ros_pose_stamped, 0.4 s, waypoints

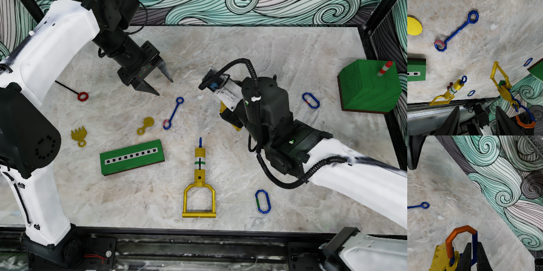R 360 -65 202, 86 33 -39, 51 -62 60, 6. L 375 102 175, -11 -53 -84, 60 -71 37, 42. Camera -2 -18 698, 42 3 -91, 2 -100 -2
right_pose: {position: {x: 0.3600, y: -0.0650, z: 0.2015}, orientation: {x: 0.716, y: 0.425, z: 0.546, w: 0.092}}
right_gripper: {position: 0.0056}
left_pose: {position: {x: 0.3754, y: 0.1023, z: 0.1749}, orientation: {x: 0.914, y: 0.293, z: -0.136, w: 0.244}}
left_gripper: {position: 0.0423}

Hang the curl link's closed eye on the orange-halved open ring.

right_pose: {position: {x: 0.3502, y: -0.0656, z: 0.2076}, orientation: {x: 0.702, y: 0.441, z: 0.555, w: 0.068}}
right_gripper: {position: 0.0000}
left_pose: {position: {x: 0.4050, y: 0.1122, z: 0.1295}, orientation: {x: 0.976, y: 0.142, z: -0.036, w: 0.160}}
left_gripper: {position: 0.0420}
